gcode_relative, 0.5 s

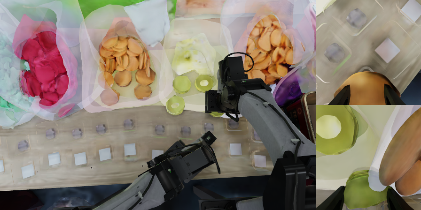R 339 -214 30, 14 -1 -99, -10 -99 0, 63. L 177 -98 45, 23 -34 -91, -79 -62 3, 52. Camera 149 -6 761, 27 -1 -96, -5 -100 -1

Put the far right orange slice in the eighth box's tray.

T1 G91 G1 X0.0 Y0.0 Z0.0 A0.0 B0.0 C0.0 S63.1
T2 G91 G1 X0.1 Y-0.4 Z0.0 A-0.2 B-0.1 C0.0 S46.6
